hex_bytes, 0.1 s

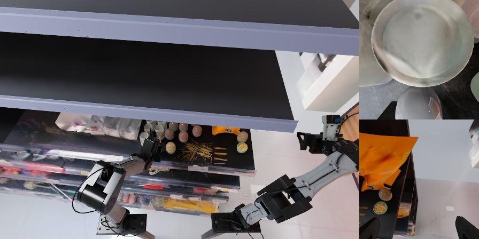R 527 667 380, -2 56 83, 100 3 1, 92. L -130 953 440, 5 80 60, 100 1 -10, 51. Camera 981, 1 83 56, 100 -1 0

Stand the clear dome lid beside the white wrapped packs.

8008008008008008000008017F37C1800800800804
